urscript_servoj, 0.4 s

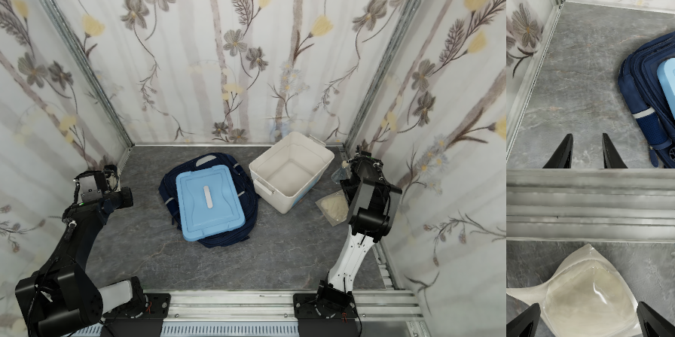R joints -22 120 92 -60 7 66, 372 -474 51, 0 -12 -99, -100 -3 0, 93. L joints 19 69 48 -25 6 5, 327 401 162, 68 13 -72, 19 -98 1, 30. Camera -134 -64 880, 63 -1 -77, 0 -100 1
servoj([-0.3849, 2.0865, 1.6133, -1.0460, 0.1203, 1.1547]) # right
rq_move(7) # right
servoj([0.3355, 1.2001, 0.8344, -0.4370, 0.1070, 0.0917]) # left
rq_move(175) # left

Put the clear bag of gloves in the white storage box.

servoj([-0.3893, 2.1163, 1.5963, -0.9900, 0.1225, 1.1518]) # right
rq_move(4) # right
